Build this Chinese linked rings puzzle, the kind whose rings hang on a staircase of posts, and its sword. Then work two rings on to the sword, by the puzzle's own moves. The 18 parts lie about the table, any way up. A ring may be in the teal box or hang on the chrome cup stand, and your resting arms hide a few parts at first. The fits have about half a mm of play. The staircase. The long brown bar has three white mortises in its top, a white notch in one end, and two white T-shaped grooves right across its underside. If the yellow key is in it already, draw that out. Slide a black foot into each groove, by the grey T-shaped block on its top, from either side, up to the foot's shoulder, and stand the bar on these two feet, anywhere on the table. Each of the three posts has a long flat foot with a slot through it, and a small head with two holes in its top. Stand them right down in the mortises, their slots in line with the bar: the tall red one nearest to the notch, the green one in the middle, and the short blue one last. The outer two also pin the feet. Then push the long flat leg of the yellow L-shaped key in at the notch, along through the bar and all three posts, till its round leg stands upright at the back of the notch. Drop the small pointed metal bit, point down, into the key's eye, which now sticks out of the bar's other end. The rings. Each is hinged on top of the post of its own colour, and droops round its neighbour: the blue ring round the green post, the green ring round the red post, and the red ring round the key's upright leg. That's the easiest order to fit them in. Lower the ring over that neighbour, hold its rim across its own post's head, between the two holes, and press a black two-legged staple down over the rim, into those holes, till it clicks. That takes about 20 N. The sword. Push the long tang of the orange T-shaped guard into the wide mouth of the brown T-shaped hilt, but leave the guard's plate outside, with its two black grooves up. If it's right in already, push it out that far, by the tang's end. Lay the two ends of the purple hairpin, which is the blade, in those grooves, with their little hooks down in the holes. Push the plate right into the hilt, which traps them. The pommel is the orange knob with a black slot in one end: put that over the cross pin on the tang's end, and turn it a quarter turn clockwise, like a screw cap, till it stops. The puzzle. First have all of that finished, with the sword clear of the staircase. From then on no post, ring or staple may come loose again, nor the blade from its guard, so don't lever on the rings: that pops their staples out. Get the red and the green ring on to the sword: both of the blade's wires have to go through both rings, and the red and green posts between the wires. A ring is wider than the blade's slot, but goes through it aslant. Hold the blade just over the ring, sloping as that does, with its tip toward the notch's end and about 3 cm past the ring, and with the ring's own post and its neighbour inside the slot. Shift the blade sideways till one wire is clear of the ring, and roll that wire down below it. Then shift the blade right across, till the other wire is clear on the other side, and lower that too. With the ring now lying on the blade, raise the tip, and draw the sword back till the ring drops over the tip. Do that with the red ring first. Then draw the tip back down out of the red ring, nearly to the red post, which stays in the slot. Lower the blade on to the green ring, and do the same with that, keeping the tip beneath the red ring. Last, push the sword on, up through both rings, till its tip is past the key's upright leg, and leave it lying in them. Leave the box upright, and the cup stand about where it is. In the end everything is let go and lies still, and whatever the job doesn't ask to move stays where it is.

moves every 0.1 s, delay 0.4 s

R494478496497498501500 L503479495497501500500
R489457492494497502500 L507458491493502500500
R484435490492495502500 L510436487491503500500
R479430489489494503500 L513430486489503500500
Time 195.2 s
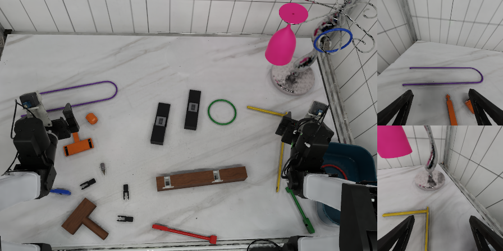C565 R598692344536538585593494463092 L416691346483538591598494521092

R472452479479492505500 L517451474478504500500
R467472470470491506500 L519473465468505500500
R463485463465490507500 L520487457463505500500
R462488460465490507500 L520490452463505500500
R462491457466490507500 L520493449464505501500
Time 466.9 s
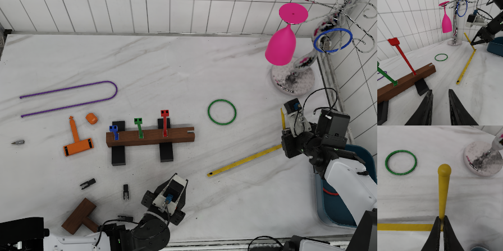C565 R585696336485576564593489535007 L509685299545524586586513451027

R505474515522504504493 L518501510504490488500
R506473516522504503493 L518505510504489488500
R506476514523505505493 L525514511503489489500
R503478512519503504493 L517509507503491490500
R503479512518503504493 L513511506503491490500
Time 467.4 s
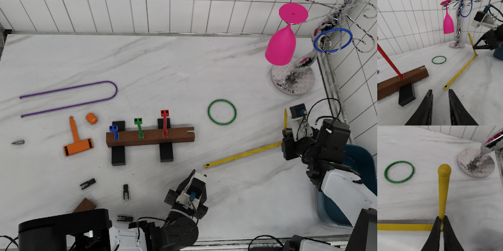C565 R586697337485565574596491527007 L520690304539519590591510459027

R502477513519502504493 L510512506503491489500
R503479511518502504493 L513516507503491490500
R502480509517502504493 L509516506502492491500
R501477509515501503493 L505506504502493491500
R502477509518502503493 L501496503502494491500
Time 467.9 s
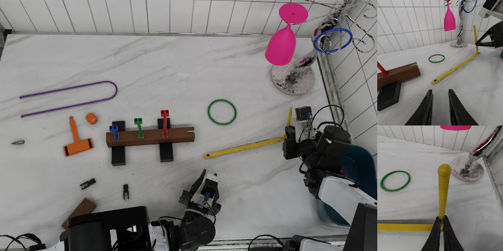C565 R587697339487555583598492520007 L528699307533516593594508466027

R503479509519503504493 L498491502502495491500
R504482507520504506493 L497491501502495492500
R504478508522504506493 L497492501502496492500
R503472508524505505493 L497493501502496493500
R501468507525506504493 L498494500501496494500
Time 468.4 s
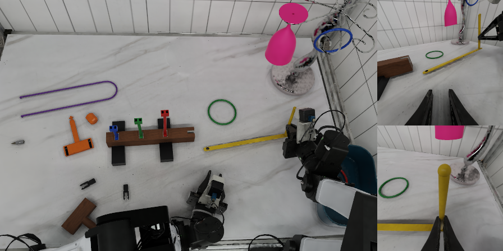C565 R588697340488547587599495516007 L532707308530514594595507469027

R497466504522505502493 L499496500501497496500
R496465503519505500493 L499498500
R494465501516504499493
R495470500513504500493
R495473498512504500493
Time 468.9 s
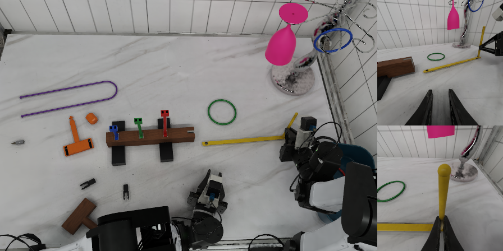C565 R589702339491538592600502509007 L532705309527511596596502472027

R495472498512504500493
R497472499512504499493
R499471501512503499493
R501471503512502499493
R501472503512502500493
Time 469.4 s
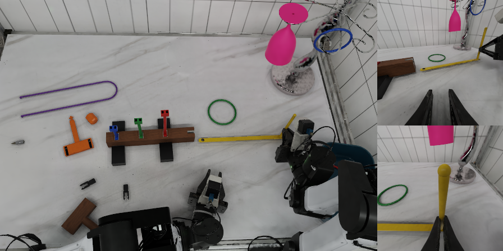C565 R586700338494534594600502506007 L531704309526510596596500474027

R500473503512501500493
R500473503511501500493
R500475502510500500493
R500480503509500500493
R499489502505500500493
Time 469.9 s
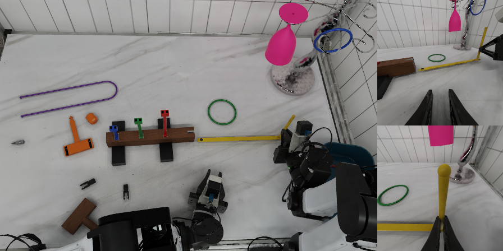C565 R585700338496533594600501504007 L531704309526510596596500474027

R500497500
R499502499
R500503499
R500503500
R500502500
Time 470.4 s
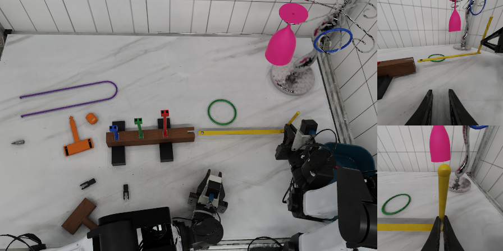C565 R585693339497523597600501503007 L531704309526510596596500474027

R500502500
R500502500
R500502500
R500502500
hold
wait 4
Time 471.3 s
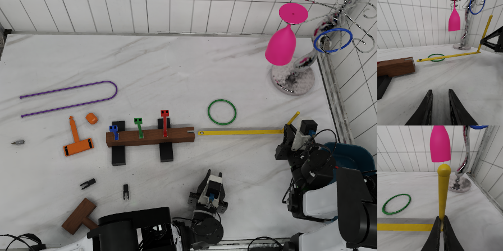C565 R585693338496523597600501503007 L532704308526510596596501473027

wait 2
R499499502
R498499503
R497499504501499499493
R498499505
R498500506501499500493
R498499507
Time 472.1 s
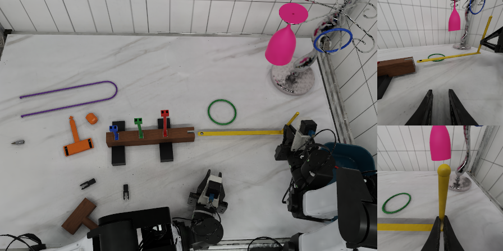C565 R585694338496524597600501503007 L531705308526510596596501473027

R497498507501498500493
R497497507
R498498505
R499500503
R499501502
